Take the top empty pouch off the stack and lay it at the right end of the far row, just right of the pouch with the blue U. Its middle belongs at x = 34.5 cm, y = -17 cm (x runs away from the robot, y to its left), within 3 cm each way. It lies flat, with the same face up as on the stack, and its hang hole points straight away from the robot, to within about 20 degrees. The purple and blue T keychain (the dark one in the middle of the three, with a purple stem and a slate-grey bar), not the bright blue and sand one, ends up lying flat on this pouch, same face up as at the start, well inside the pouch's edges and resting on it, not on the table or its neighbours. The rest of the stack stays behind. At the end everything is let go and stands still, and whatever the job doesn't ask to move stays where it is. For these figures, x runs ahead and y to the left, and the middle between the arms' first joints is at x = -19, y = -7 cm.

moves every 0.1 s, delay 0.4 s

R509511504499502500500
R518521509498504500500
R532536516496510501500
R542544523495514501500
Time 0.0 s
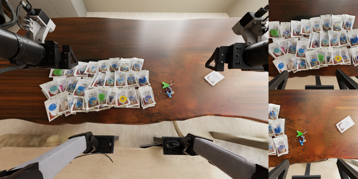C565 R575569306503589546600497499092 L438567306499588547600500501092

R550549529494518502500
R554550532494522502500
R556550532494527503500
R557550530493531503500
R558551528492533504500
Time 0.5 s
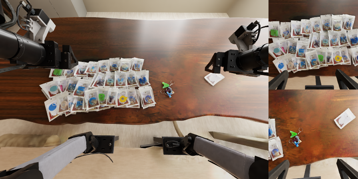C565 R586584311505593537599500487092 L438567306499588547600500501092

R559548528492535504500
R558544528495534504500
R554543525495534505500
R547542519495530505500
R541541516495528505500
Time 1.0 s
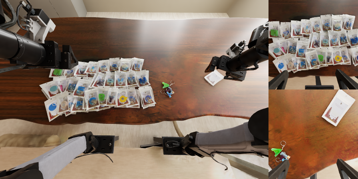C565 R606608323507598520588503453092 L438567306499588547600500501092

R530538510496522504500
R524536507497517503500
R517530503498511502500
R513527503499507501500
R509516503499505500500
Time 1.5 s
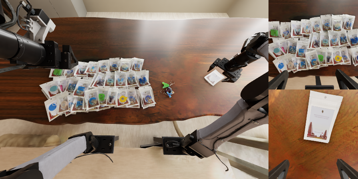C565 R624627333505599511566505425092 L438567306499588547600500501092

R506509501499503500500
R503506499
R503504499
R503505498
R503505498
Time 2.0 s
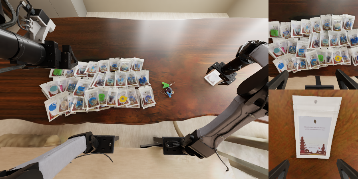C565 R628635334505599509560505420092 L438567306499588547600500501092

R502504497
R502502497
R502500498
R501499499
hold
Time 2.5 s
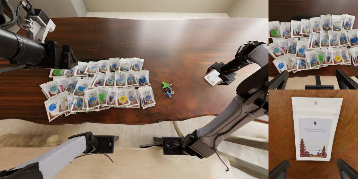C565 R629637335504599509559505420092 L438567306499588547600500501092

R500501498
R499501498
R499501498
R499500498
R499500498
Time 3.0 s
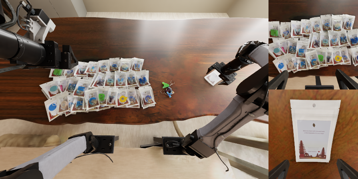C565 R630637335505599509559504419092 L438567306499588547600500501092

R499500498
R499500498
R497504498
R495509498500501500500
R495512498
R496514499
R500509504
R501507506
R501506505
R500506504
R499506503
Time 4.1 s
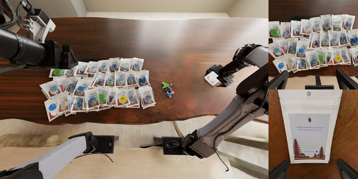C565 R628640333504600507558503418092 L438567306499588547600500501092

R499506502
R499506502
R499505502
R499503502
R500501502
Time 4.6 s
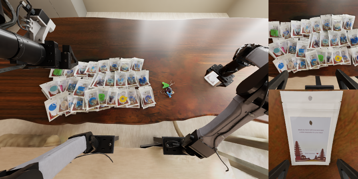C565 R629640333504600508558504418092 L438567306499588547600500501092

hold
hold
hold
R500500500500500500495
R500500500500500500495
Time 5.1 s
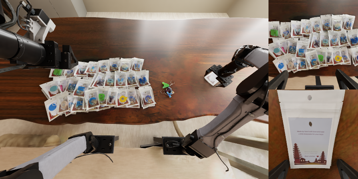C565 R629641334505600508557504418092 L438567306499588547600500501092

R500500500500500500493
R500500500500500500493
R500500500500500500493
R500500500500500500493
R500497500500500500493
R500494500500500500493
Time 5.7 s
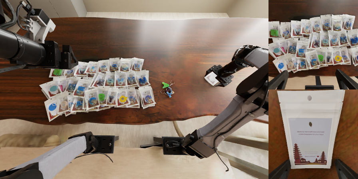C565 R629641334505600509557504418082 L438567306499588547600500501092

R500488500500500500493
R501482501500500500495
R501482502500500500495
R500484501500500500506
R498490498
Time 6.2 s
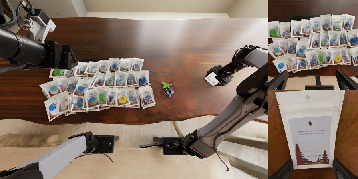C565 R629641334505600509557504418075 L438567306499588547600500501092

R497493496
R497493497
R498493497
R498493498
R499493500
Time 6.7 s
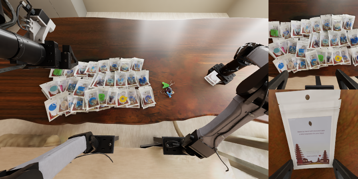C565 R630639335506599510557505418075 L438567306499588547600500501092

R500494500
R501495501
R501496501
R501496502
R501496501
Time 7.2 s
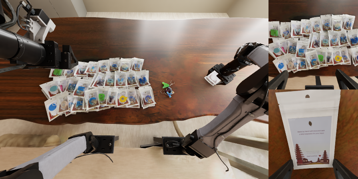C565 R629638334505600508557504418075 L438567306499588547600500501092

R501497501
R500497501
R500497501
R500497501
R500497501
R501497501
R500497501
R500497501
R500497501
R500497501
R487491504501499500500
R474485508
R451483514500494500500
R432486515499490501500
R420495514497484502500
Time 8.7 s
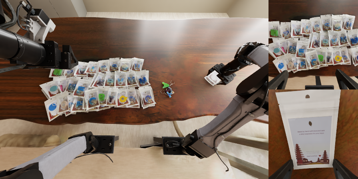C565 R629637334505600508557504418075 L438567306499588547600500501092

R418501512496481502500
R421504512496477502500
R423505512496475501500
R423506512497472501500
R423506513497470501500
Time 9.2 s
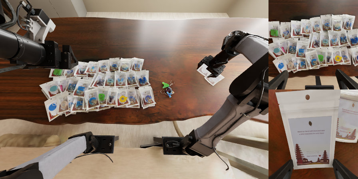C565 R603629344505599512571505430075 L438567306499588547600500501092

R423508515497469501500
R423510518497470501500
R426520517496472501500
R429533513492475501500
R438539508491481500500
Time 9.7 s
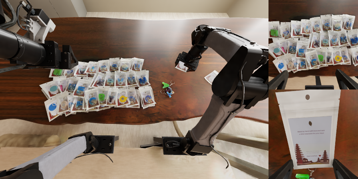C565 R569627350501599514592505460075 L438567306499588547600500501092

R445539507491486501500
R456539503492492501500
R464540503492496501500
R476543499492499500500
R484545498492501500500
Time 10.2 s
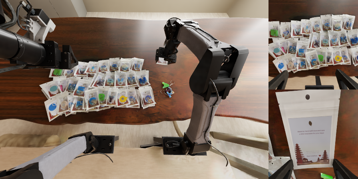C565 R539628358497599516599505490075 L438567306499588547600500501092

R493539495492501500500
R497533497494501500500
R499528498495501500500
R499526498495501501500
R499526498496500501500
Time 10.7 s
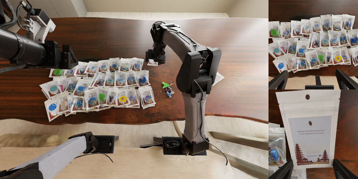C565 R529634360497599514600504494075 L438567306499588547600500501092

R499526498496500500500
R499525498496500500500
R499521497496500501500
R499512498
R499503499
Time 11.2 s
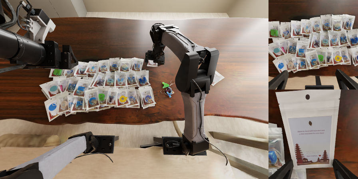C565 R529635359497599512600504494075 L438567306499588547600500501092

hold
hold
R500498500
R500497500
R500497500
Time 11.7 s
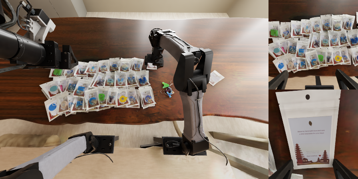C565 R529641358497600509600503494075 L438567306499588547600500501092

R500497500
R500497500
R500497501
R500497500
R500497501500500500514
R500497501500500500514
R500496502501500500508
R500496502
R500496502
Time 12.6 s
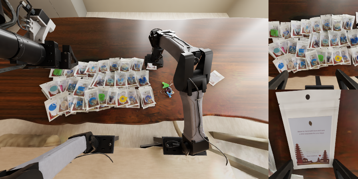C565 R529642358497600508600504494080 L438567306499588547600500501092

R500496502
R500497502
R500496502
R500497502
R500497502
R500498501
R500498501
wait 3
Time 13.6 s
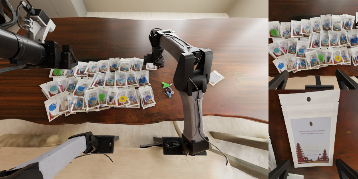C565 R529641359496600509600504494088 L438567306499588547600500501092

R500492500
R500485500
R506473488
R512465474
R524466447498494498500
R535469432500489498500
R541482426504481498495
R540491435510475498495
R534503446512471499493
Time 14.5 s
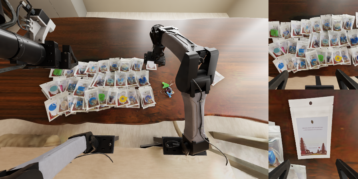C565 R530633354496599511600505495088 L438567306499588547600500501092

R529509454513468499493
R523513465513468500493
R519516469512470501493
R512518480510476501493
R506521487508482501493
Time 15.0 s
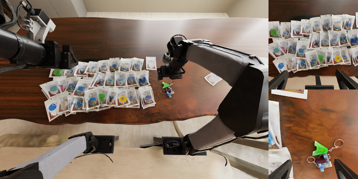C565 R548628321496599513598502519079 L438567306499588547600500501092

R501515497506487501493
R499509500504492501493
R498503503503495501493
R498503500502496502495
R498503498501497502500
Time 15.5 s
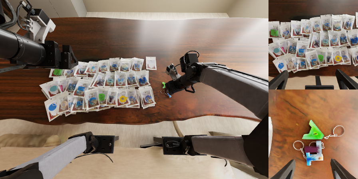C565 R554635310491598519591500542066 L438567306499588547600500501092

R499503497
R499503497
R499502497
hold
hold
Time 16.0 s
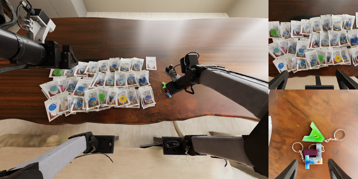C565 R554635311490597522589499546059 L438567306499588547600500501092

hold
hold
hold
R501507502500503499500
R501513504500505499500
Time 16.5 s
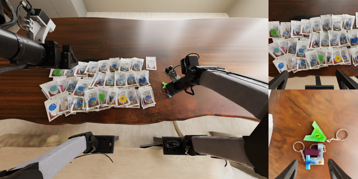C565 R554635311489597522588500547059 L438567306499588547600500501092

R501516504499504499500
R501517503499504499500
R502517501498503499500
R502517499497503499500
R502515499497502499500
R501513500497502499500
R502512499496502499495
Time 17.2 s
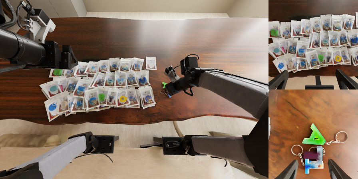C565 R554637312489596525589499545059 L438567306499588547600500501092

R502512498496502499495
R502512498496502499493
R502511498496502499493
R502509498497502499493
R501505499498502499493
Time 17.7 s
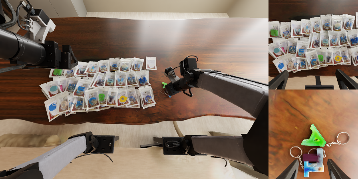C565 R554638312489596525589499545054 L438567306499588547600500501092

R501501500499502499493
R501500500499501499493
R501496500500500499493
R501493500500500499493
R501487500500500499495
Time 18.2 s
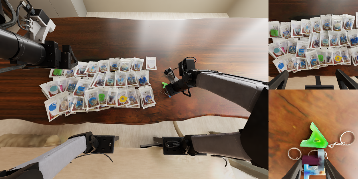C565 R554641312489597522590500544041 L438567306499588547600500501092

R500481500500500499495
R500481502501500499506
R500483501
R500485500
R500486500
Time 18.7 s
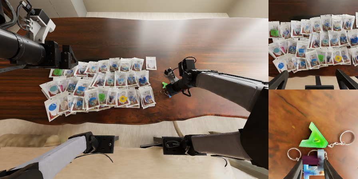C565 R554641312489597522590500543040 L438567306499588547600500501092

R500485501
R500485502
R500487502
R500492501
R500498499
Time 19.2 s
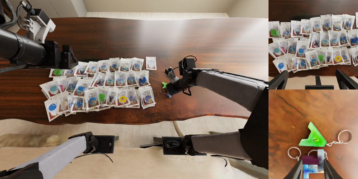C565 R554640312490597521590500543040 L438567306499588547600500501092

hold
hold
hold
hold
R494494514
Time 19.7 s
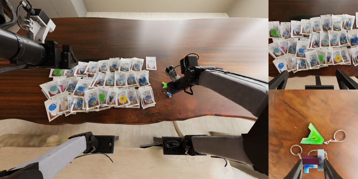C565 R554636312490597523590499543040 L438567306499588547600500501092

R489489526500501500500
R479488546500506501500
R472498555497510501500
R468507559494516501500
R468512561493520500500
R471515559494524500500
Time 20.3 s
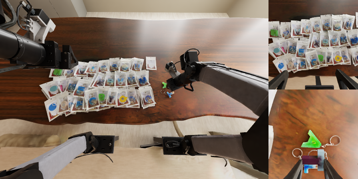C565 R551630321490595528591497542040 L438567306499588547600500501092

R474518556494525499500
R479523546493525499500
R482527540492523499500
R486532529492519499500
R489535522492515498500
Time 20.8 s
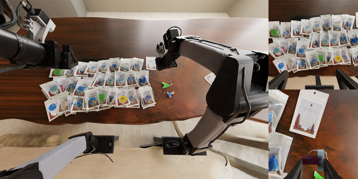C565 R537627352493595530597499524040 L438567306499588547600500501092

R493539509491509498500
R496541503492506497500
R499536496492503497500
R500529495494502497500
R499523496495501498500
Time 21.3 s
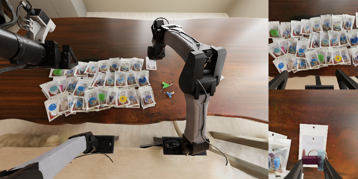C565 R529631370498595531600501503040 L438567306499588547600500501092

R499522496496501498500
R499522497496500498500
R499522497496500498500
R499521497497500498500
R499514498
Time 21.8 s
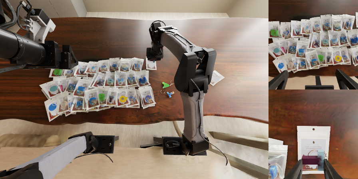C565 R529634369499596528600501501040 L438567306499588547600500501092

R500506499
R501503498
R501503498
R501502499
hold
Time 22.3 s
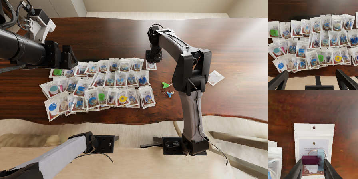C565 R529639368501597524600499501040 L438567306499588547600500501092

R500499502
R500498502
R500498502
R500498502
R500498502
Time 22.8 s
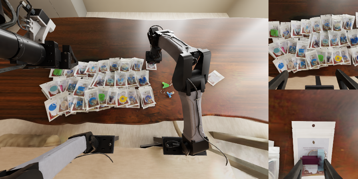C565 R529640367502597523600498501040 L438567306499588547600500501092

R500498501
R500498501
R500498501
R500498501500500501519
R500497501500500500519
R500497501500500500511
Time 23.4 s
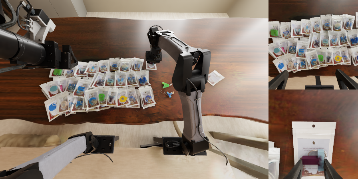C565 R529640368501597524600498501040 L438567306499588547600500501092

R500496501
R502482498
R503469495
R508457486
R513448476
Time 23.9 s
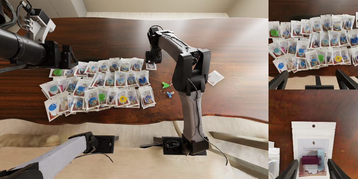C565 R529640368501597524600498501058 L438567306499588547600500501092

R514445472
R515445472
R512462481
R510479485
R507491489
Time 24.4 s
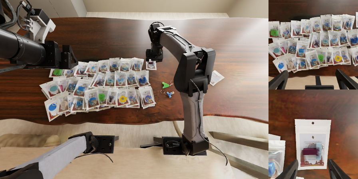C565 R530631364501597524600498501058 L438567306499588547600500501092

R506494489497499500500
R505493491
R505493491
R504491493
R502490495
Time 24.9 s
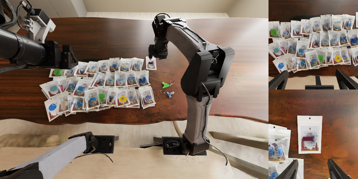C565 R532623362501597526600499500058 L438567306499588547600500501092

R500491498
R498495499
R498500500
R498502500
R498501500
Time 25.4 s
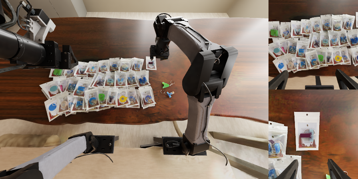C565 R534621360502597524600498500058 L438567306499588547600500501092

R499501501
hold
hold
hold
hold
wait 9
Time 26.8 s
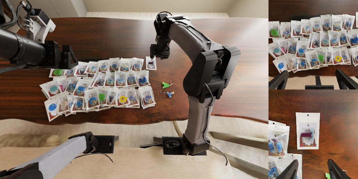C565 R533620360501597525600499501058 L438567306499588547600500501092

done
